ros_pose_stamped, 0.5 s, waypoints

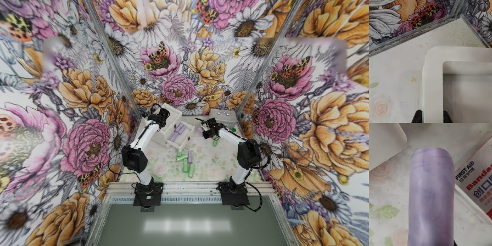R 398 -134 114, 38 29 -88, 47 -88 -8, 24. L 388 308 261, 44 59 -68, 85 -51 11, 17. Camera -128 55 901, 65 -1 -76, -1 -100 1
right_pose: {position: {x: 0.3977, y: -0.1338, z: 0.1141}, orientation: {x: -0.942, y: -0.227, z: -0.226, w: 0.098}}
right_gripper: {position: 0.0244}
left_pose: {position: {x: 0.3880, y: 0.3079, z: 0.2615}, orientation: {x: -0.785, y: -0.473, z: -0.370, w: 0.152}}
left_gripper: {position: 0.0171}

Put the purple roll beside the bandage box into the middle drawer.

right_pose: {position: {x: 0.3800, y: -0.0467, z: 0.2281}, orientation: {x: -0.956, y: 0.141, z: -0.227, w: 0.119}}
right_gripper: {position: 0.0098}
left_pose: {position: {x: 0.3883, y: 0.3080, z: 0.2613}, orientation: {x: -0.785, y: -0.473, z: -0.370, w: 0.152}}
left_gripper: {position: 0.0031}
